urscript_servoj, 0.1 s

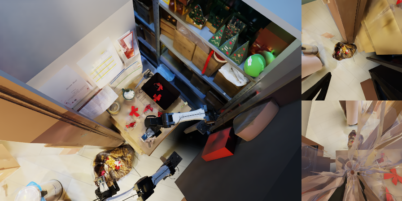R joints 51 111 97 -45 -22 -29, 259 189 173, 3 62 -79, 100 -6 -2, 24. L joints 68 129 119 -81 30 91, 238 600 120, 46 -20 -87, -39 -92 1, 95. Camera 189 235 1351, 19 -20 -96, -72 -69 0
servoj([0.8886, 1.9320, 1.7003, -0.7820, -0.3766, -0.5104]) # right
rq_move(191) # right
servoj([1.1923, 2.2463, 2.0702, -1.4162, 0.5212, 1.5893]) # left
rq_move(0) # left

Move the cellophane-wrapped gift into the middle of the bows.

servoj([0.8832, 1.9336, 1.8373, -0.9055, -0.3783, -0.5155]) # right
rq_move(255) # right
